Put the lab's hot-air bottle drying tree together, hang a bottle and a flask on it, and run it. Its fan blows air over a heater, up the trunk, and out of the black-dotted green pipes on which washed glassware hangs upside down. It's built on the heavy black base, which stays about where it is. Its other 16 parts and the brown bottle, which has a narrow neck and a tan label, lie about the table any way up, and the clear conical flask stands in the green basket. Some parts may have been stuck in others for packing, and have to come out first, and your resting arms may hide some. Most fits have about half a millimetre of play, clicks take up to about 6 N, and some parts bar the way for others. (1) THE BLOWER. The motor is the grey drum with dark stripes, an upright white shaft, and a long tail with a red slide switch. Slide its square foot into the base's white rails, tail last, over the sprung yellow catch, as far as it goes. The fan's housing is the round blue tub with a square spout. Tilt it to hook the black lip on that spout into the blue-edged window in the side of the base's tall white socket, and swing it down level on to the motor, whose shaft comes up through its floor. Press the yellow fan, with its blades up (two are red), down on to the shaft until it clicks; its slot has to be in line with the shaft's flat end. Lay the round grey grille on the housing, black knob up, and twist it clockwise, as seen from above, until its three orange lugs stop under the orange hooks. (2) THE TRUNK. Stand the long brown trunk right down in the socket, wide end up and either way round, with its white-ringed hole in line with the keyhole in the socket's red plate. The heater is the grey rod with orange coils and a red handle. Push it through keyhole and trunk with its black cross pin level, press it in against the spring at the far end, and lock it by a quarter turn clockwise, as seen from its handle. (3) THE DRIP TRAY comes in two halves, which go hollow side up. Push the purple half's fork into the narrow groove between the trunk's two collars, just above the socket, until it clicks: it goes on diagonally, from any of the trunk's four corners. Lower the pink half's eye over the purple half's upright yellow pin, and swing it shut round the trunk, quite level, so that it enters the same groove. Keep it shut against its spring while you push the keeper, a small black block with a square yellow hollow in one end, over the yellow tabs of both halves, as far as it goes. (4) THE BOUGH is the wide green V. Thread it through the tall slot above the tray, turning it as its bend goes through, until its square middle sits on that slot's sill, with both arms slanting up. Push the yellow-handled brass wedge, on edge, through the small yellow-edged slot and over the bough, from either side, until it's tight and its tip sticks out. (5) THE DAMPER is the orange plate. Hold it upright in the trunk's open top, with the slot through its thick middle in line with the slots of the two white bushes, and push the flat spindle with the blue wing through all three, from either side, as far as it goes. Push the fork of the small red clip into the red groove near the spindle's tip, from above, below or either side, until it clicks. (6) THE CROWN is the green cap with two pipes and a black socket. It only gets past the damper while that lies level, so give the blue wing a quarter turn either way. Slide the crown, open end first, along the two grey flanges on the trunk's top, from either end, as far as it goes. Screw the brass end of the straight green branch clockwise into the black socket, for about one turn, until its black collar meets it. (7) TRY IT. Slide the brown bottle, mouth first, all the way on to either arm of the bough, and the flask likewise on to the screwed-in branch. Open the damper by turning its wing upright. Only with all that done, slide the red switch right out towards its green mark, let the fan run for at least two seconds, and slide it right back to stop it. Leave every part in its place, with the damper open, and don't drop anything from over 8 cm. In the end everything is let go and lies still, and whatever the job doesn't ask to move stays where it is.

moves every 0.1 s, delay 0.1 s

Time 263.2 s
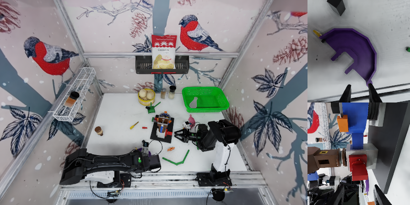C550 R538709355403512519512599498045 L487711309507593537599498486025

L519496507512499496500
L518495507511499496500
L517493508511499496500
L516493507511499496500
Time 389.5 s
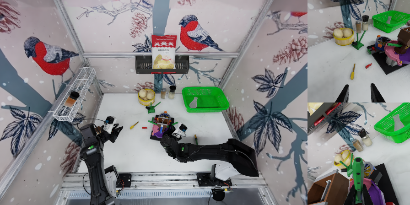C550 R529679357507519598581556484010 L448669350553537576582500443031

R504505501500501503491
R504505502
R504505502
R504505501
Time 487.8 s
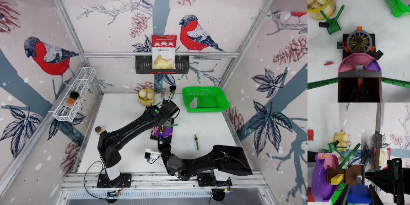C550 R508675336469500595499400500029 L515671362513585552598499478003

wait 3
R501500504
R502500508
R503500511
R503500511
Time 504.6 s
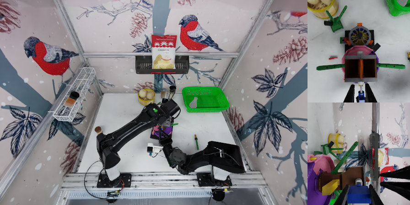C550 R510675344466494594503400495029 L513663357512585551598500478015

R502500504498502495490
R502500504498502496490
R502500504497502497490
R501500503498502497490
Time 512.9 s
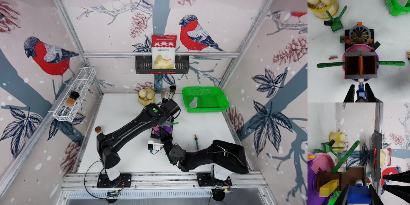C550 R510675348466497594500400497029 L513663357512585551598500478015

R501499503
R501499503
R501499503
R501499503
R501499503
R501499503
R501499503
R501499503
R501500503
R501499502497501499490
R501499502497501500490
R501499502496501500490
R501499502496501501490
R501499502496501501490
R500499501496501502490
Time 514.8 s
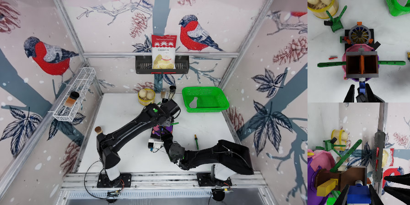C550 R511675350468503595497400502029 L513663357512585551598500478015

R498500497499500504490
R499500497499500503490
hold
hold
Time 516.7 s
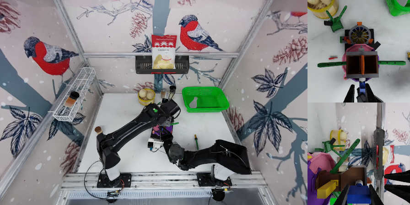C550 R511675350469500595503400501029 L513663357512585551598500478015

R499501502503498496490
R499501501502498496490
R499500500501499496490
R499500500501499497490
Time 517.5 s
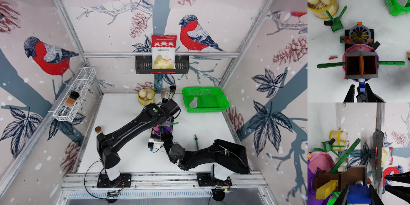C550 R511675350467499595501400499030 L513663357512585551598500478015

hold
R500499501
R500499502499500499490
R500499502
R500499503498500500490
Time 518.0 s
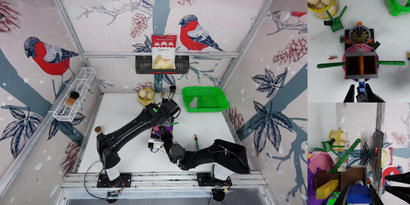C550 R511675350467499594500400499030 L513663357512585551598500478015

R500499503
R500499502
R500499502
R500499502
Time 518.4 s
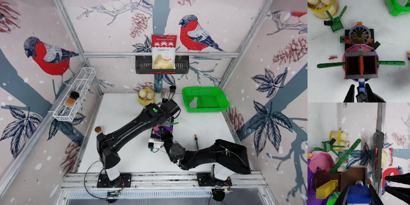C550 R511675350467500594499400499029 L513663357512585551598500478015

R500499502
hold
hold
hold
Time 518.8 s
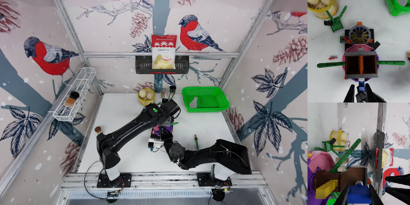C550 R511675350467500594498400500029 L513663357512585551598500478015

hold
hold
L495495498498494496500
L490491497495489492500
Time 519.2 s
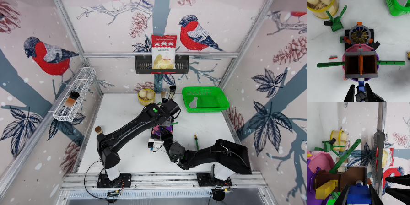C550 R511675350467501594499400500029 L513663357512585551598499479015

L483490495493484489500
L476488495491480487500
L469489494490477486506
L465490493489476486506
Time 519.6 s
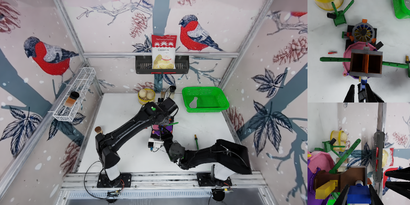C550 R511675350467500594499400500029 L508662357511588546599490496017

L463495492488476487506
L461503491487476488500
L462512490485477490500
L464515490485477490500
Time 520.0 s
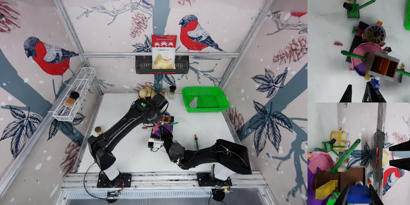C550 R511675350467500594500400500029 L497663357510592539596480522022

L468516492485478490500
L470517492486478490500
L473519494486478490506
L476520494487479490506
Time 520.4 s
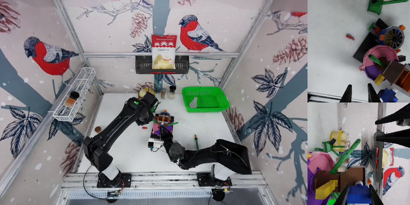C550 R511675350467500594500400500029 L485671357508596526585479549026

L480521497487478489500
L482522499488478489500
L485523503489477488500
L488525505489477488500
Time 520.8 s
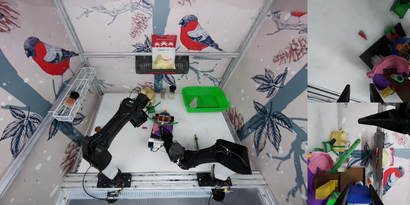C550 R511675350467500594500400500029 L479678358511598517572481567028

L491526508489478488500
L493528510488478488500
L496532512487478488500
L497534513487478488500
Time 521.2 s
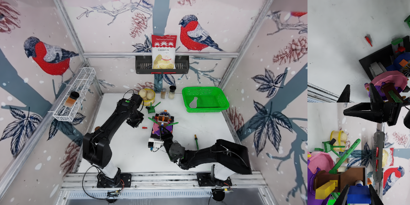C550 R511675350467500594500400500029 L475686361517598510553482583028

L499534516487478488500
L500534517488477488500
L501534519488478488500
L502532517489479489500
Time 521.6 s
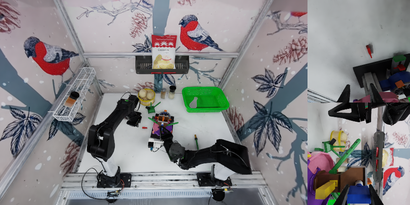C550 R511675350467500594500400500029 L473697368525597504532488594028

L503526515490482490500
L504521511492485491500
L504517508493488493500
L503514506494490494500
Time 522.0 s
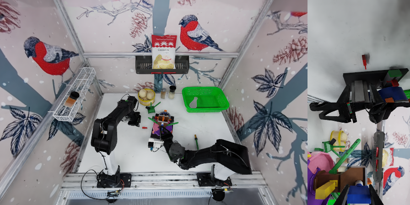C550 R511675350467500594500400500029 L474705374531595502516493598028

L502513504493491495500
L501511503494492495500
L501510503494493495500
L501508503495494495500
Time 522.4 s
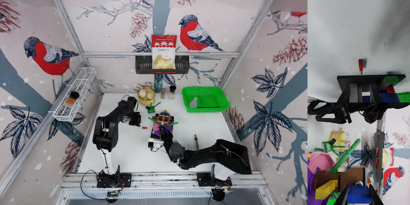C550 R511675350467500594500400500029 L474709375534594501511495599028

L501508503495494496500
L501507502495494496500
L501504501496495497500
L501502500496496497500
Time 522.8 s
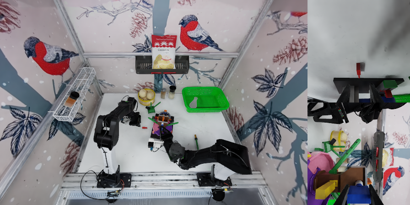C550 R511675350467500594500400500029 L474711376535594500507497600028

L501500499497497497500
L501500498497498498500
L500500498497498498500
L500500498497498498500
L500500498497498498500
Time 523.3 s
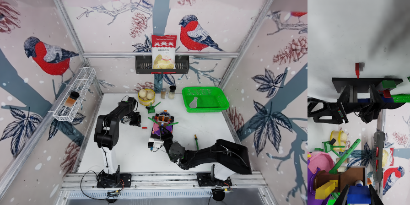C550 R511675350467500594500400500029 L474711377536593500505497600028

L500500498497499499500
L500500497
L500500497
L500500497
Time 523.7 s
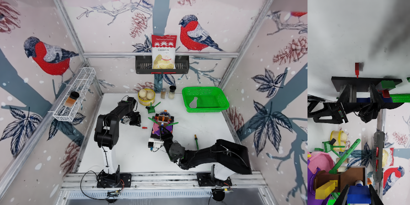C550 R511675350467500594500400500029 L474711377537593499505499600028

hold
hold
hold
hold
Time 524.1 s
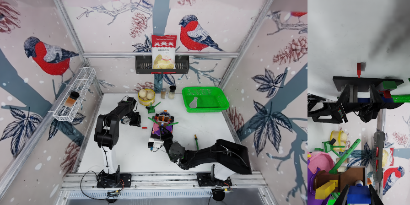C550 R511675350467500594500400500029 L474712376537593499504500600028

hold
L504510500
L507517500501499500500
L509520500
L509522499
L510520501
L509518501
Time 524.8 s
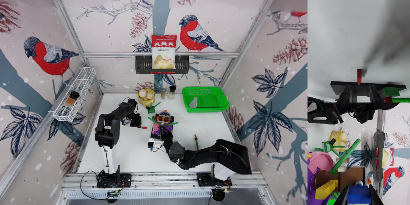C550 R511675350467500594500400500029 L476716376537593498503500600028

L507516501
L505511500
L505511500
L506511499
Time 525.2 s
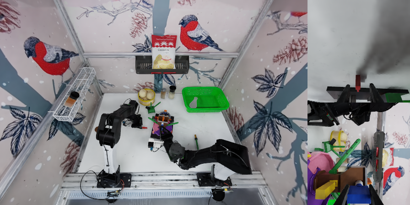C550 R511675350467500594500400500029 L477719376538593499502500600028

L507514498
L507515497
L505512498
L503508498
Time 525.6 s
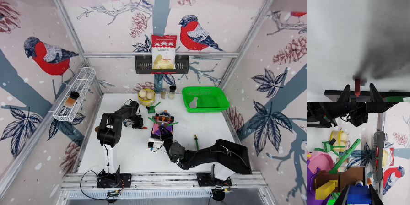C550 R511675350467500594500400500029 L478722376538593499503500600028

L502506499
L502505498
L502505497
L502505497
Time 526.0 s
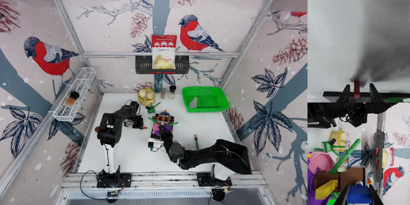C550 R511675350467500594500400500029 L478722376538593499503500600028

L502504498
L501503499
hold
hold
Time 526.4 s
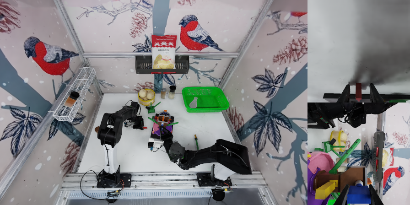C550 R511675350467500594500400500029 L479723376538593500503499600028

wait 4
L500499500
L501498499499499500500
L501498499
L500498499
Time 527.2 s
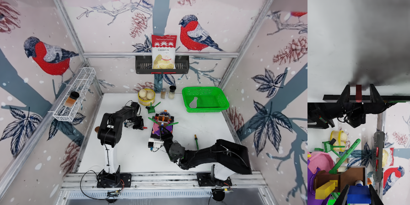C550 R511675350467500594500400500029 L479723376537593500503499600028

L500498499499500500473
L500498499500500500473
L500498499500500500490
L500498500500500500494
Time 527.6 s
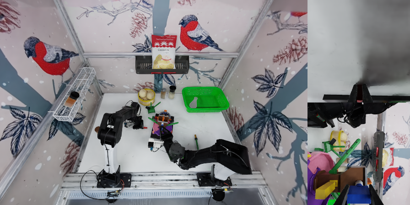C550 R511675350467500594500400500029 L479723376537593500502499600007

L500498500500500500494
L500498500500500500494
L500498500
L500498501
L500498501
L500498501
L500498501
L500498501
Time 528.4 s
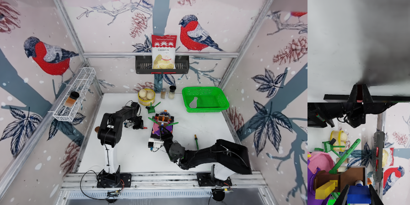C550 R511675350467500594500400500029 L479723375537593499502500600007

L500498501
L500498502
L500498502
L500498502
L500498502
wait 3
L497485500
L494470500
L497462506505506499494
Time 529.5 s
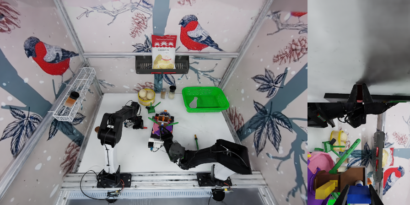C550 R511675350467500594500400500029 L479719376537593499503500600007

L501461510510512498494
L505468513513518498494
L507475513514521498494
L510476513516523497494
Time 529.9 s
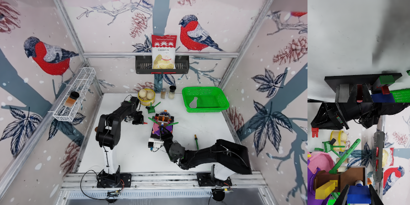C550 R511675350467500594500400500029 L480709381538592505514489598007

L513475514517524497494
L515472514518525496494
L516469515519525496494
L518468514519526495494
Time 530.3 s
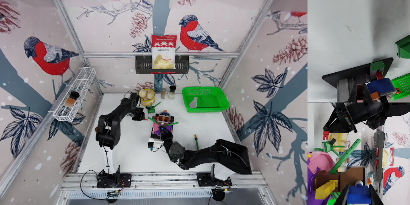C550 R511675350467500594500400500029 L482703386542590511533473590007

L518468512520526496494
L518468511520526495494
L518468510520526495494
L518466509521526495494
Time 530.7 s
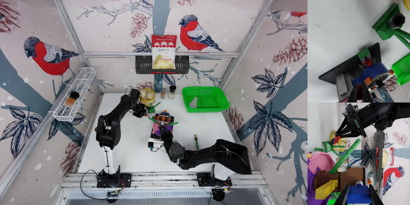C550 R511675350467500594500400500029 L487694390549586516553456573007

L519466509521526495494
L519466507522527495494
L519465506522527495494
L519466505522526495494
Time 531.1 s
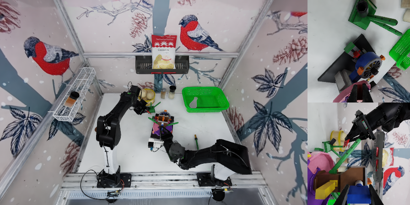C550 R511675350467500594500400500029 L491685392556581519565443551007

L519466504522526495494
L519467502523526495494
L518468501523526495494
L518469500523526495494
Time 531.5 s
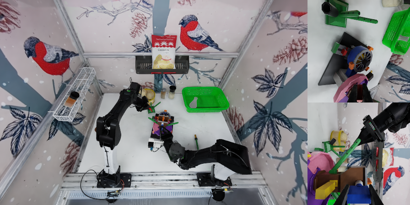C550 R511675350467500594500400500029 L494678393562576520571435525007

L518466500524526494494
L519466499524527494494
L518468497524527494494
L518471496524527494494
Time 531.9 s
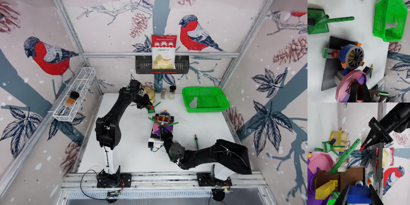C550 R511675350467500594500400500029 L497670393569570520572430499007

L518475495524526494494
L518476494524526494494
L518476494524526494494
L519475493525526493494
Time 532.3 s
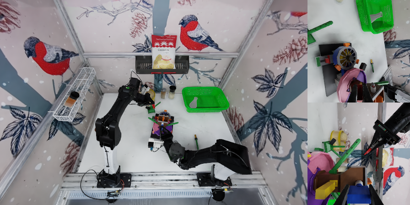C550 R511675350467500594500400500029 L501663391576563516565431467007

L518477493525526493494
L518481492524526493494
L518481492524525493494
L518484491524525492494
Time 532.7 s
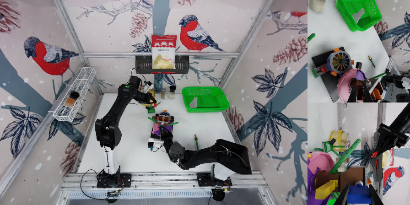C550 R511675350467500594500400500029 L504658389580558513554437444007

L518489490523525492494
L518491490523525492494
L518490490524525492494
L518492490524525491494
